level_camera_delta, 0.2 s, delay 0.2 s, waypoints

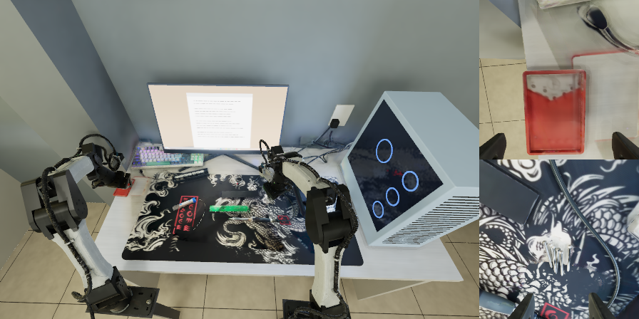R 154 776 450, -4 100 5, 85 0 53, 44. L -516 791 512, 4 96 29, 99 -1 -11, 88. Camera 837, 1 77 64, 100 -1 0

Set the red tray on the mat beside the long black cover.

R500500500500501500499 L496510498501500499499
